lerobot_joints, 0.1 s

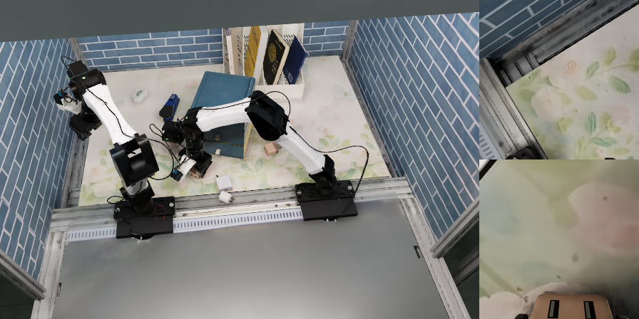R joints 72 134 108 -62 -4 -67, 134 130 22, -7 5 -100, 67 74 -1, 53. L joints 28 62 77 -85 -15 -26, 151 439 259, 15 38 -91, 85 -52 -8, 57. Camera -696 67 1150, 61 -7 -79, -11 -99 0
{"right_j1.pos": 71.5, "right_j2.pos": 134.2, "right_j3.pos": 108.2, "right_j4.pos": -62.2, "right_j5.pos": -3.6, "right_j6.pos": -67.0, "right_grip.pos": 57, "left_j1.pos": 28.4, "left_j2.pos": 62.3, "left_j3.pos": 76.6, "left_j4.pos": -85.2, "left_j5.pos": -14.7, "left_j6.pos": -26.0, "left_grip.pos": 61}

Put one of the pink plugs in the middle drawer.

{"right_j1.pos": 71.3, "right_j2.pos": 134.2, "right_j3.pos": 108.5, "right_j4.pos": -62.1, "right_j5.pos": -3.8, "right_j6.pos": -67.2, "right_grip.pos": 31, "left_j1.pos": 28.4, "left_j2.pos": 62.3, "left_j3.pos": 76.6, "left_j4.pos": -85.2, "left_j5.pos": -14.7, "left_j6.pos": -26.0, "left_grip.pos": 61}
